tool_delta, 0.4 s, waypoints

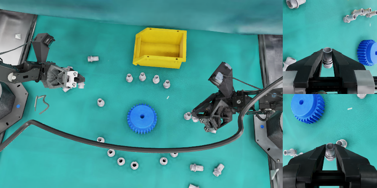R 174 711 214, -64 77 10, 58 38 72, 14. L -186 723 327, 69 68 25, 72 -60 -36, 13. Camera 801, 1 93 36, 100 -1 0

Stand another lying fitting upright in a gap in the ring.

R566534507518543437486 L445546500488531561487
